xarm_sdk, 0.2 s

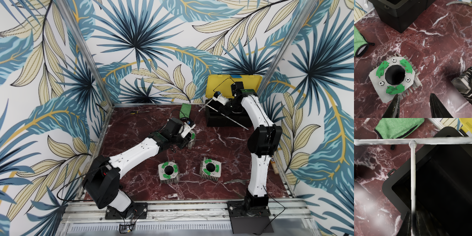R 515 -226 172, 33 34 -88, 72 -69 0, 7. L 319 -2 184, 45 -59 -67, -79 -61 0, 37. Camera -102 69 880, 62 -2 -78, -2 -100 1
right.set_servo_cartesian([514.7, -226.0, 172.0, 179.7, -28.3, 46.6])
right.set_gripper_position(62)
left.set_servo_cartesian([318.5, -2.4, 183.8, -180.0, -47.9, -52.4])
left.set_gripper_position(337)

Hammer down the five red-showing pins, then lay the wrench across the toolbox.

right.set_servo_cartesian([519.8, -235.7, 175.9, 178.5, -29.4, 44.2])
right.set_gripper_position(0)
left.set_servo_cartesian([320.4, -6.1, 189.2, -180.3, -48.9, -52.5])
left.set_gripper_position(339)
